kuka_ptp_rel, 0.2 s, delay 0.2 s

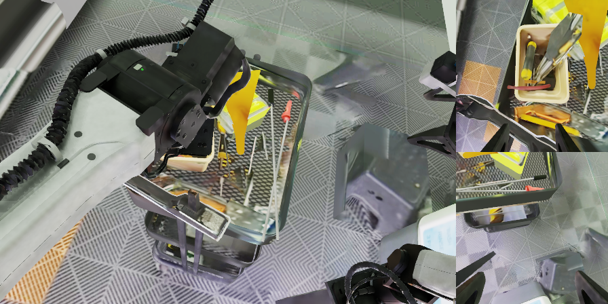R joints -38 73 73 -77 -32 -83, 240 -387 230, 48 29 -83, 71 -68 17, 93. L joints -48 103 96 -61 -15 -29, 311 27 197, 44 -11 -89, -28 -96 -3, 47. Camera 49 76 639, 42 -24 -88, -27 -95 13

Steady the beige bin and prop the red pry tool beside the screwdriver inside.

R: GRIP(93.5)
L: PTP_REL {A1 1.97, A2 -0.84, A3 -2.07, A4 2.08, A5 2.86, A6 10.20}
L: GRIP(47.2)
